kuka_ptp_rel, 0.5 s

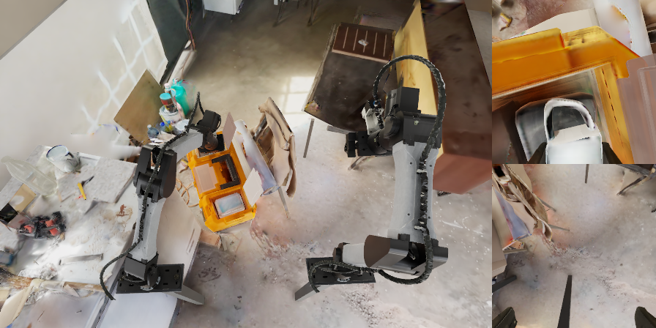R joints -13 78 98 -85 -5 -11, 275 -357 310, 44 -1 -90, -1 -100 1, 93. L joints -22 137 105 -33 -2 -25, 517 105 10, 40 -13 -91, 3 -99 15, 42. Camera -141 -21 926, 53 0 -85, -4 -100 -3

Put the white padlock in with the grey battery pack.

L: PTP_REL {A1 -0.06, A2 0.01, A3 -0.02, A4 0.02, A5 0.02, A6 0.03}
L: GRIP(54.4)
